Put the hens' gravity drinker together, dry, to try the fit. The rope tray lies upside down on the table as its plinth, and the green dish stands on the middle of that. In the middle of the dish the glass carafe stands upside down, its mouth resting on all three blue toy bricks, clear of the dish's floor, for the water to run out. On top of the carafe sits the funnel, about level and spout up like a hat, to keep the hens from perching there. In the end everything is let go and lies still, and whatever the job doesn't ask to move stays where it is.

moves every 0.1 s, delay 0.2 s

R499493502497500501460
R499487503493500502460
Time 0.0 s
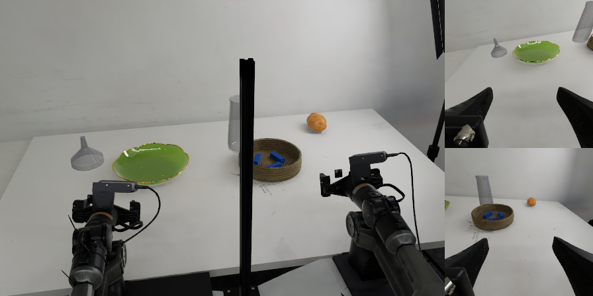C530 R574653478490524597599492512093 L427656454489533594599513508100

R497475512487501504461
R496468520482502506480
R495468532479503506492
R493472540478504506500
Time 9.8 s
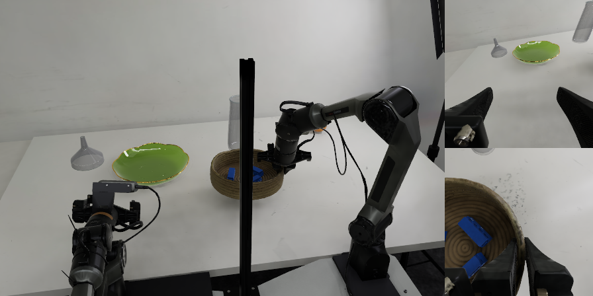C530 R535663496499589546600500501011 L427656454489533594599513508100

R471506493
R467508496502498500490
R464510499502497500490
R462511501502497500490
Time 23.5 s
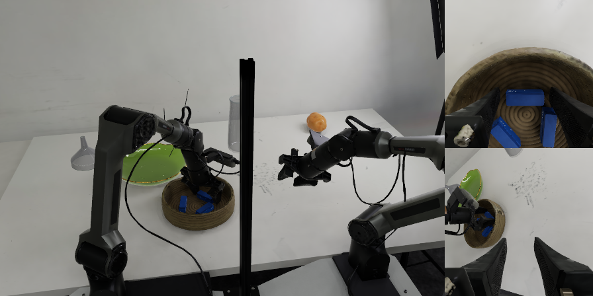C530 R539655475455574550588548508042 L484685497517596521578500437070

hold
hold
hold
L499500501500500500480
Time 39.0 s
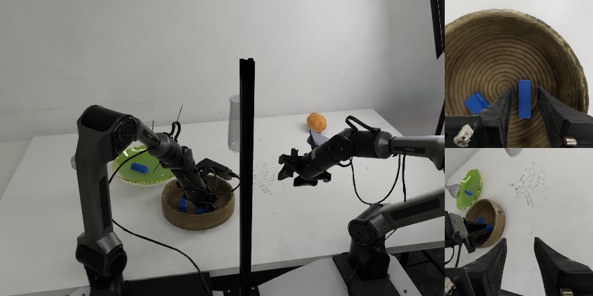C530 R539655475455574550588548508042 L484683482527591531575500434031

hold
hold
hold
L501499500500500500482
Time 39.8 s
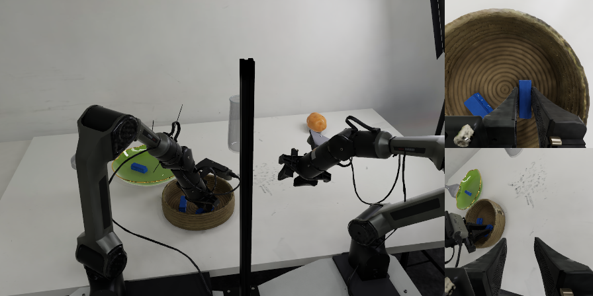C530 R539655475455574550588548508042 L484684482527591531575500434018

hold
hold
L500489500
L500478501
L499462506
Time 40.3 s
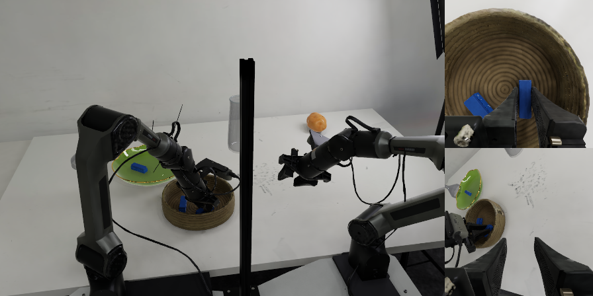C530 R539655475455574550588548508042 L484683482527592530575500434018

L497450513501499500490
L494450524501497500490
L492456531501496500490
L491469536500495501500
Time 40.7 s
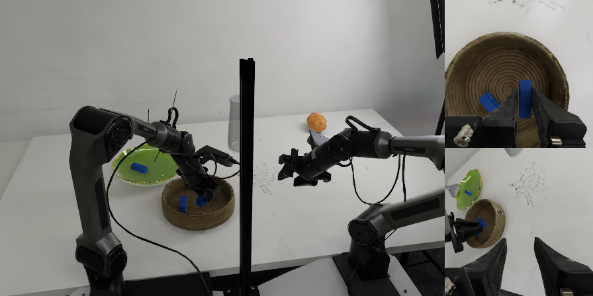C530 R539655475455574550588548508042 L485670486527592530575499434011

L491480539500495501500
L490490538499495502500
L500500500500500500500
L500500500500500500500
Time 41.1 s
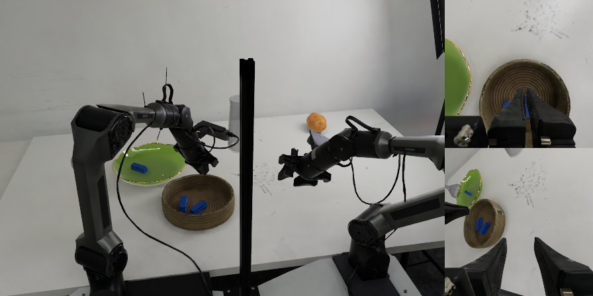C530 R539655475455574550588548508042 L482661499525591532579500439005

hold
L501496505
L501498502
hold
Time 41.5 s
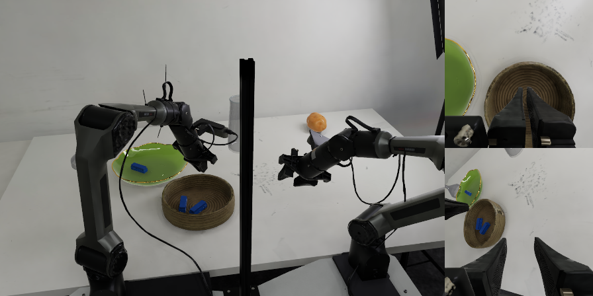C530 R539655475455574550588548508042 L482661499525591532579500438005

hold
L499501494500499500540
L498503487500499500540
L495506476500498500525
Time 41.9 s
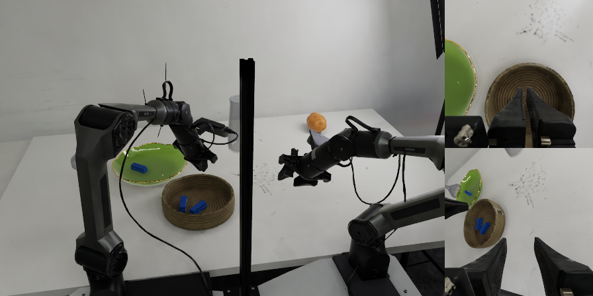C530 R539655475455574550588548508042 L482661499525591532579500438019

L495504471502498500506
L496502473503498500500
L497501480503499500500
L498504487
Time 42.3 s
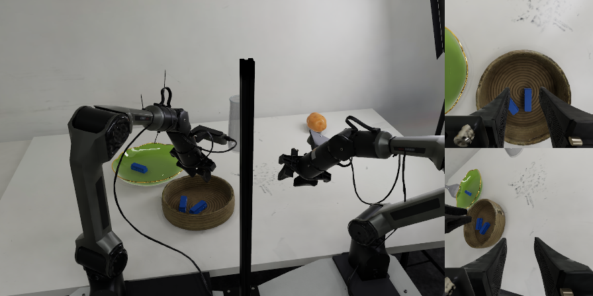C530 R539655475455574550588548508042 L480664490524592531580499440044

L499507492
L499508495
L500506496
L500505497
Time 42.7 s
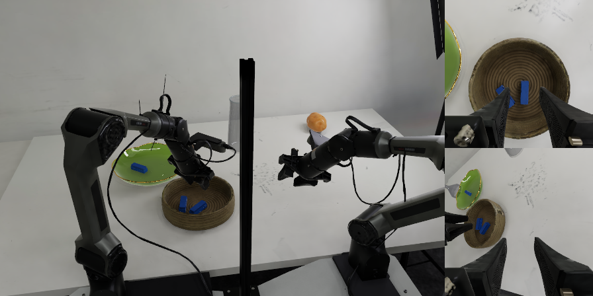C530 R539655475455574550588548508042 L479667486523592531580500441044

L501504497
L501504497
L501504496
L501502497
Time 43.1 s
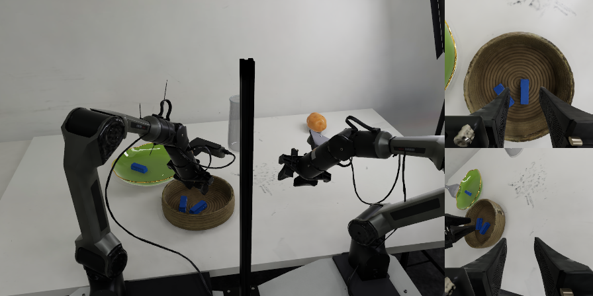C530 R539655475455574550588548508042 L479670485523592531580500441044

hold
L501498500
L502497500
L501497500
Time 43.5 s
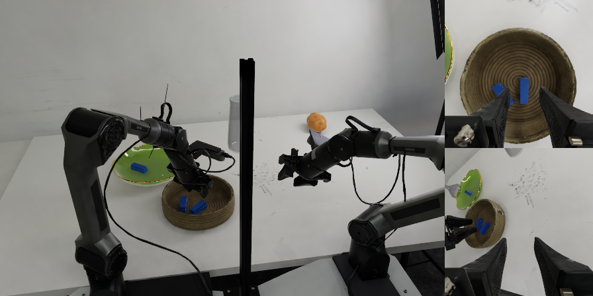C530 R539655475455574550588548508042 L479671484523592532580501441044

L501498500
hold
hold
hold
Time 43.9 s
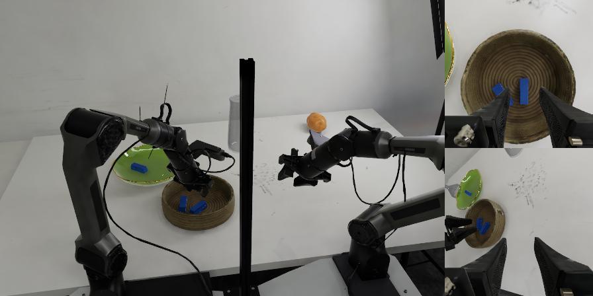C530 R539655475455574550588548508042 L479671484524591533580501440044

hold
L500507500500499499492
L501514499500500499492
L501520500
L501523500
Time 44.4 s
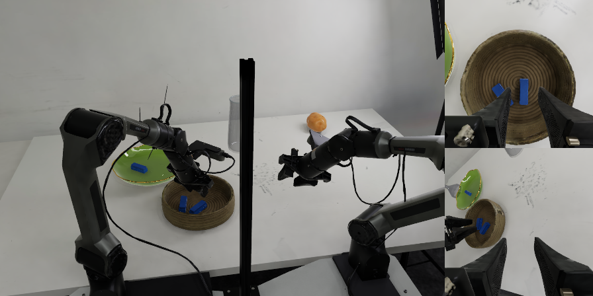C530 R539655475455574550588548508042 L479671484524591534581500441037

L500523500
L500520500
L500517500
L500515499
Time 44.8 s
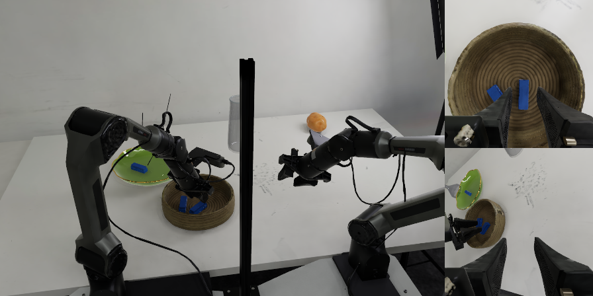C530 R539655475455574550588548508042 L479677484525590534581500441037

L500515499
L500515499498502501500
L500515499
L499512499
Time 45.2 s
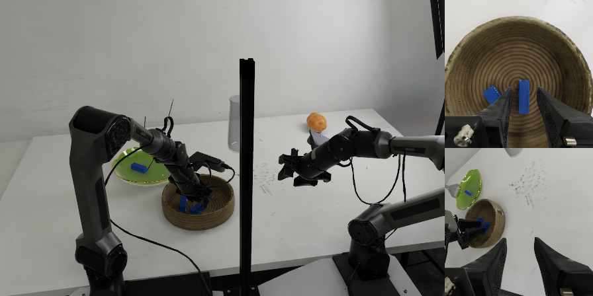C530 R539655475455574550588548508042 L480680484525590534580500441037

L498509499
L498507500
L498506500
L498506500
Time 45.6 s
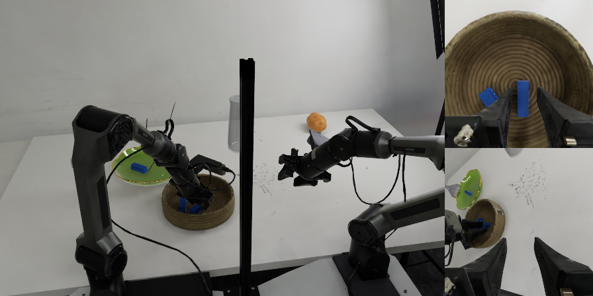C530 R539655475455574550588548508042 L480682484526590534580500440037

L498506500
L498505500
L499502500
hold
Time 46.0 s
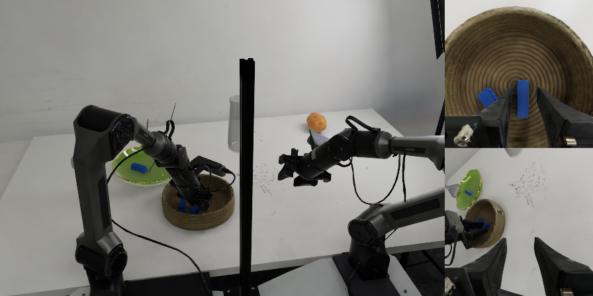C530 R539655475455574550588548508042 L480683484525591533579500439037

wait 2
L500502500500500500495
L500503500500500500495
L500502500500500500492
L499501500500500500494
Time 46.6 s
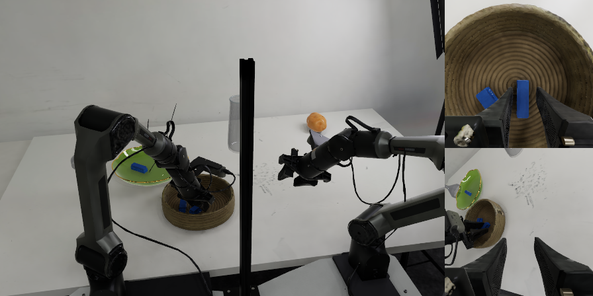C530 R539655475455574550588548508042 L480684484525591532579500439031

hold
hold
hold
hold
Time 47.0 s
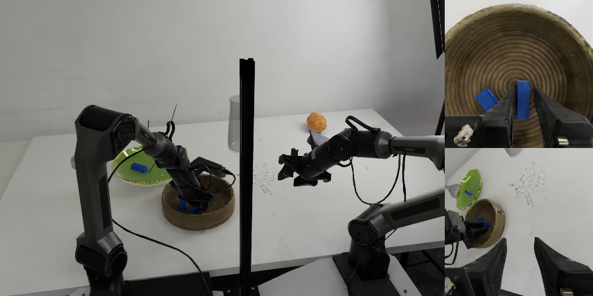C530 R539655475455574550588548508042 L480684484525591532579500439027

L500501499500499500481
L500500500500499500481
L500500500500500500491
L500500500500500500491
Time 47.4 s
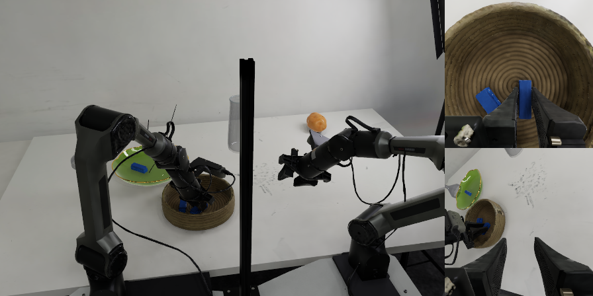C530 R539655475455574550588548508042 L480684484525591533580500439018

L500500499500500500491
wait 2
L500489500
L499478500
L496462505
L494450512
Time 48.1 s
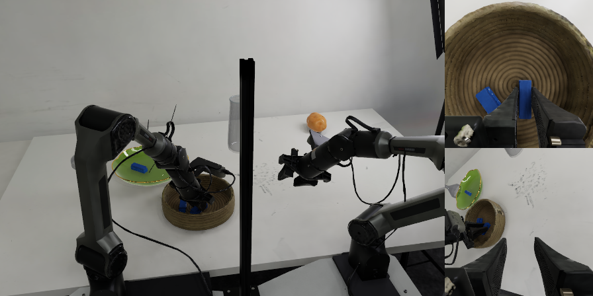C530 R539655475455574550588548508042 L480683483525591532580499440018

L487452523501498500490
L482460530500497501490
L479474535500497501490
L478485536500497501490
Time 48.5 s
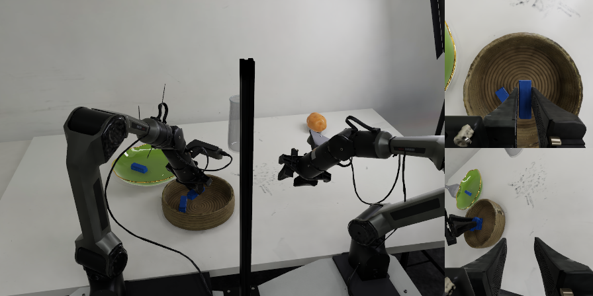C530 R539655475455574550588548508042 L475667492525591534582499443018

L478494535
L479497535499498501490
L480498536499498500490
L480498537499497499490
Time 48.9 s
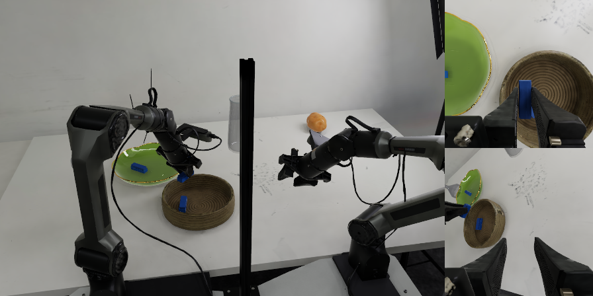C530 R539655475455574550588548508042 L467665505522591535584501446018

L486498526
L486498526
L485498530499499499490
L482498535500498500490
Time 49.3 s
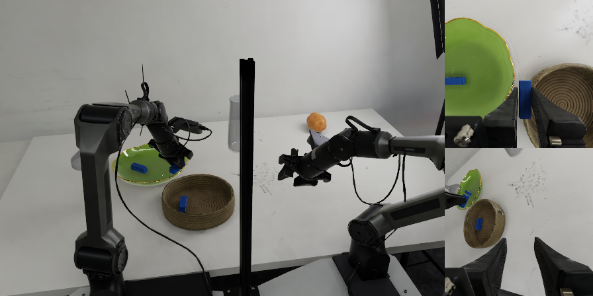C530 R539655475455574550588548508042 L462666514521591535586500448018

L486498526
L486497526500499499490
L483497530499499500490
L480497535499498500490
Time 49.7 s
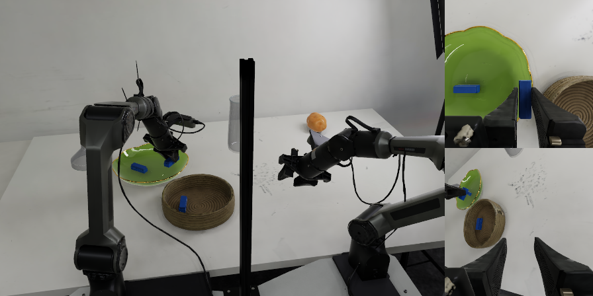C530 R539655475455574550588548508042 L457666524520591536587500451018

L485498525
L485500525
L483502529500499500490
L481502532
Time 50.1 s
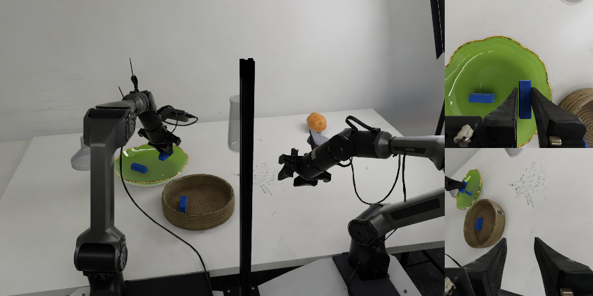C530 R539655475455574550588548508042 L451667534519591536589500454018

L481511530
L484517525500500500490
L489518519
L494518511
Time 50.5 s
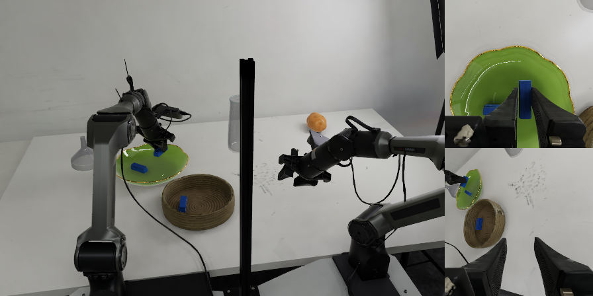C530 R539655475455574550588548508042 L444671545518591537589500455018

L498515507
L500512506
L500510506
L500508505
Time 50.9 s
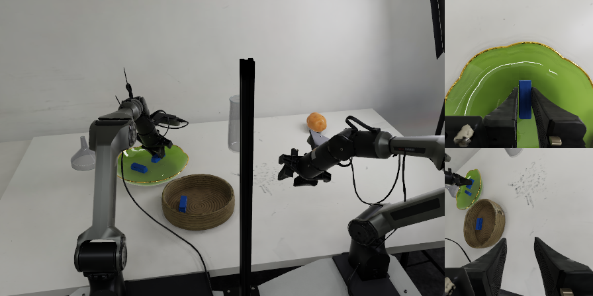C530 R539655475455574550588548508042 L442679547518592535589500455018

L499507504502499499490
L499506503
L499506503
L500506503
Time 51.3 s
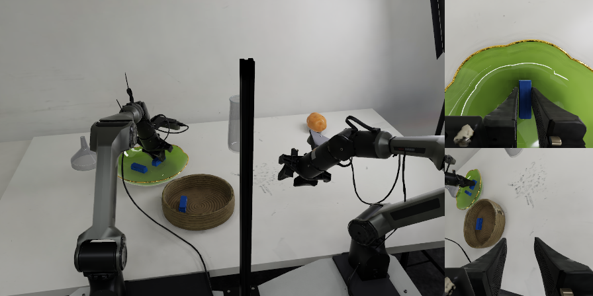C530 R539655475455574550588548508042 L442682548518592536590500456018

L500505503
L500501502
hold
hold
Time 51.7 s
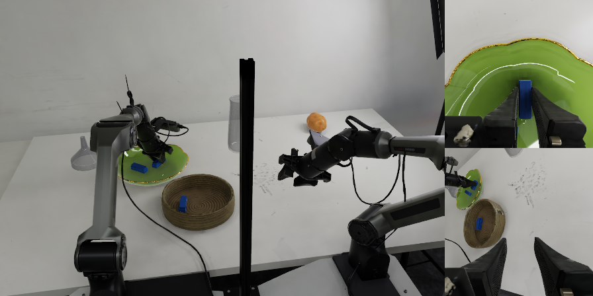C530 R539655475455574550588548508042 L442684549518591537590500456018

hold
hold
hold
hold
hold
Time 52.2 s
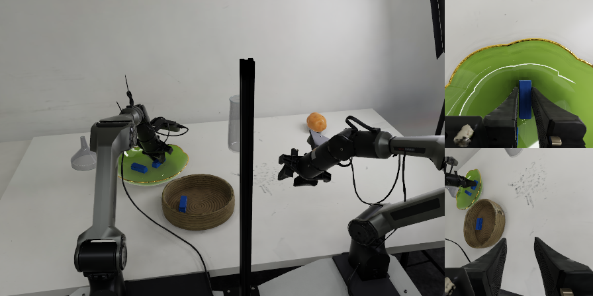C530 R539655475455574550588548508042 L442684549518591537590500456018

hold
L500501500499500500519
L500501500499500500519
L500500500500500500512
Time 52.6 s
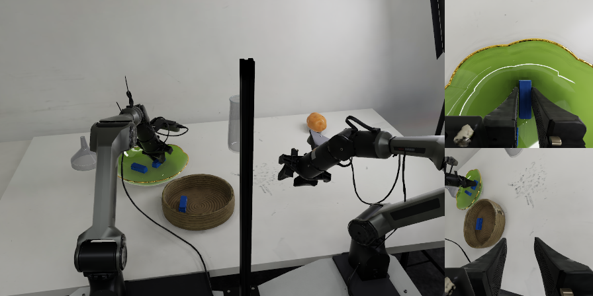C530 R539655475455574550588548508042 L442684549518591537590500456023

L501496501
L500497500
L500497500
L500497500
L501486499
L501475499
L507461492498499500500
L513450486497497500500
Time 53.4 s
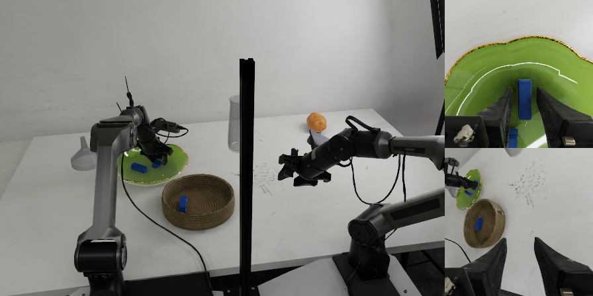C530 R539655475455574550588548508042 L442682548519591536590499456035

L519457477495494500500
L527468471494493500500
L527480471494493500500
L526489467493492500500
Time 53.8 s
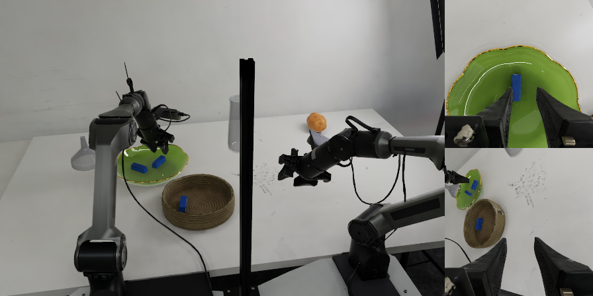C530 R539655475455574550588548508042 L448669542517593533592496462035

L524493464492492501500
L523494461492491501500
L517494471495494501500
L515495470496493502500
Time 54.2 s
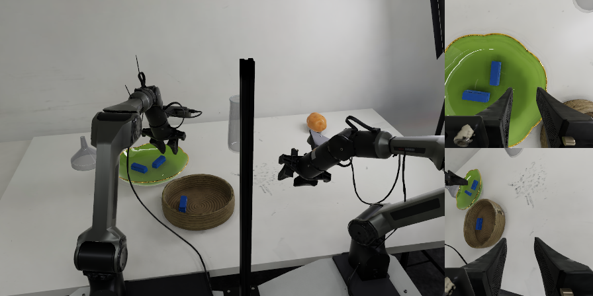C530 R539655475455574550588548508042 L456667532515595527595494470035

L514495466495493502500
L517495461495492502500
L513494472497494502500
L511495470497493502500
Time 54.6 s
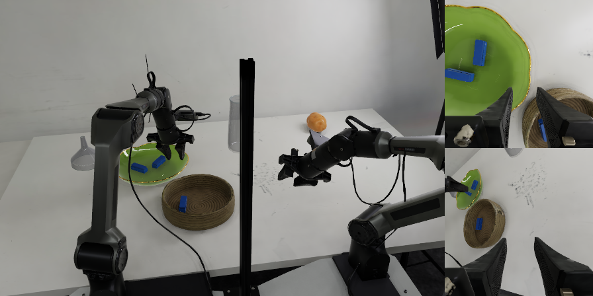C530 R539655475455574550588548508042 L461666521512597522597493477035

L509496466497492503500
L509497459496491504500
L508497470498494503500
L506497469498494503500
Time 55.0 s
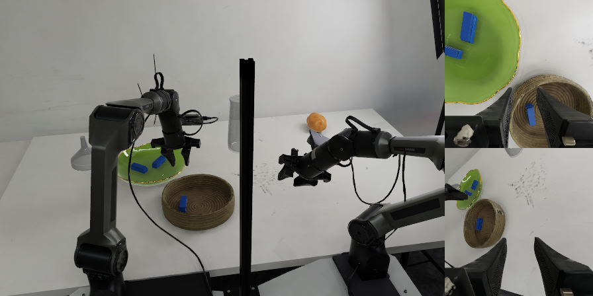C530 R539655475455574550588548508042 L466665509508598518599494487035

L503498467498493503500
L503498465498493503500
L503498469499493503500
L502503477500495503500
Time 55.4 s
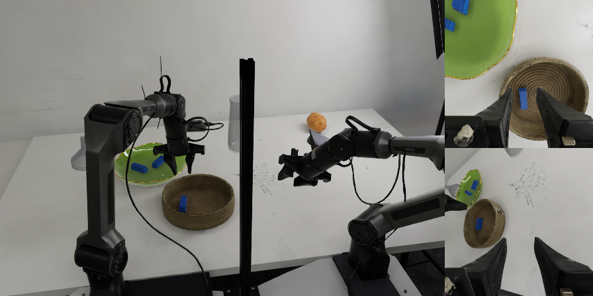C530 R539655475455574550588548508042 L467665497504599515600497494035

L500508484501496502500
L499509490501498502500
L500508493
L501506495502499501500
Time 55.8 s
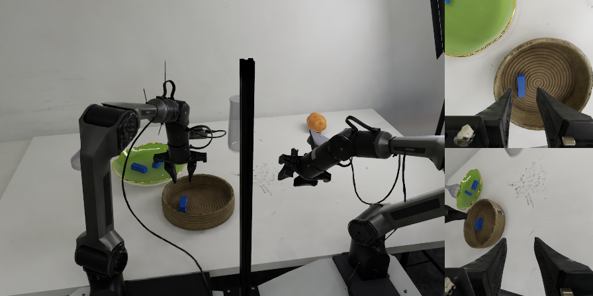C530 R539655475455574550588548508042 L467668491501599513600499499035

L501504496
L500504496
L500504496502499501500
L501504497
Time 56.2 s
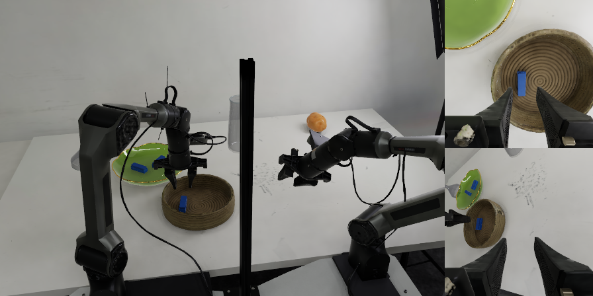C530 R539655475455574550588548508042 L467670489501599513600499500035

L501502498
L500499500
L500498501
L500498501
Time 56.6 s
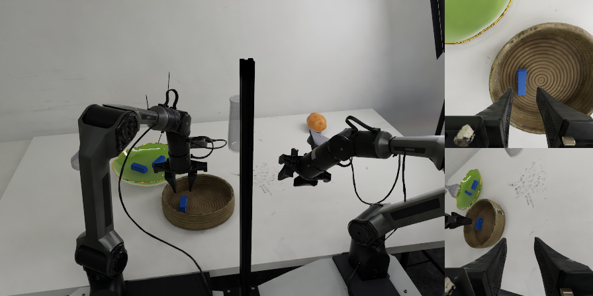C530 R539655475455574550588548508042 L467671488500599513600499501035

L500498501
L500498501
L500498501
hold
hold
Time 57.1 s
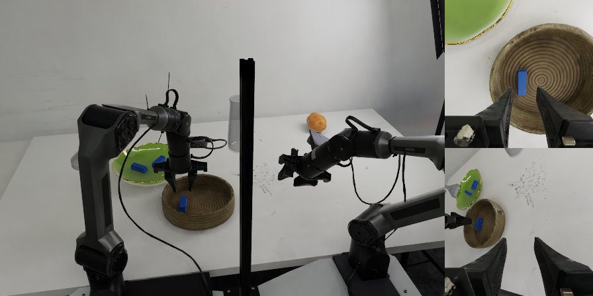C530 R539655475455574550588548508042 L467671488500599514600500501035

hold
hold
L500508501502500500500
L500516501504500500500
L499521502506500500500
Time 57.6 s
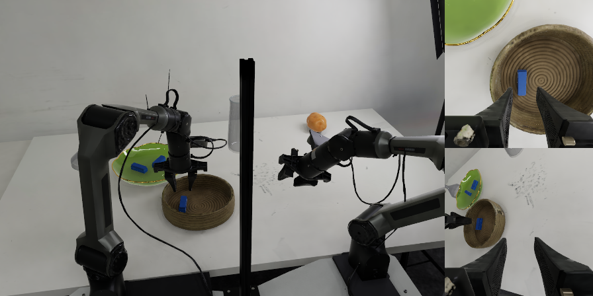C530 R539655475455574550588548508042 L467671488500599515600500501035

L499521503506500500500
L500519503506500500500
L500516503505500500500
L500515502503500500500
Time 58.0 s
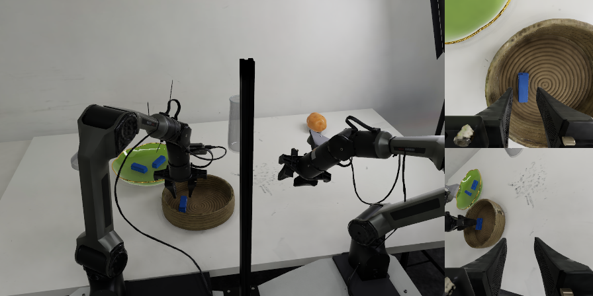C530 R539655475455574550588548508042 L467678489500597523600500500035

L500513502502500500500
L499513501502500500500
L499514500
L499515500501500501500
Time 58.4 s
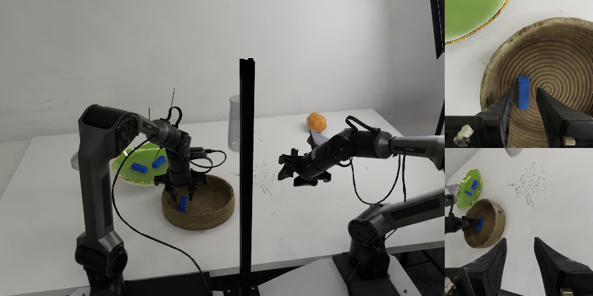C530 R539655475455574550588548508042 L467680489501596527600499500035

L500513500
L500509500
L499507500
L499506499
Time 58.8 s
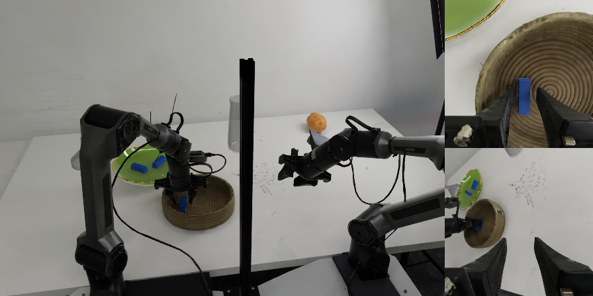C530 R539655475455574550588548508042 L467683489500596529600499500035

L499506499
L499506499
L499504499
L499502499
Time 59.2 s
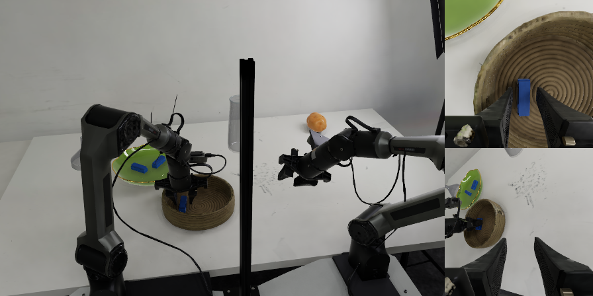C530 R539655475455574550588548508042 L467684489500596528600500500035

hold
hold
L500501500500500500490
L500500500501500500490
